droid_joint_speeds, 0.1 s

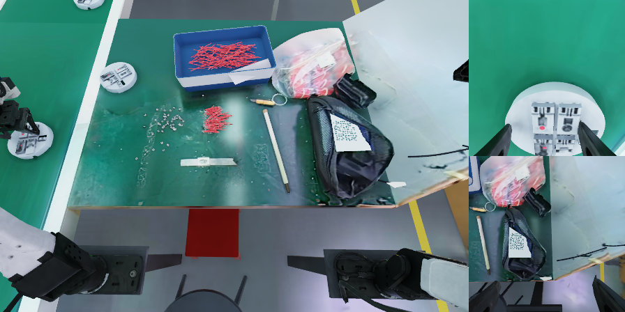R joints -12 78 99 -84 -5 -10, 281 -353 307, 47 -1 -88, 0 -100 1, 92. L joints 39 125 96 -61 0 28, 325 574 26, 0 2 -100, 19 -98 -2, 65. Camera 46 11 553, 39 0 -92, 1 -100 0

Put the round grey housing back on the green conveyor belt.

[0.00, 0.00, 0.00, 0.00, 0.00, 0.00, 0.00, 0.03, 0.00, 0.01, 0.01, -0.02, 0.02, 0.28]
